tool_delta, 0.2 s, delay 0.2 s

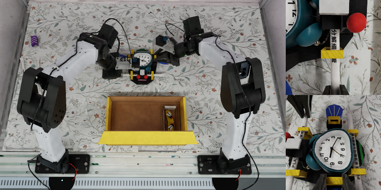R 64 802 430, -83 56 1, 2 0 100, 24. L -85 819 362, 35 94 -1, 0 -1 -100, 10. Camera 867, 1 95 31, 100 -1 0

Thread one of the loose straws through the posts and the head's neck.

R500500500500500500491 L513496505501499500497
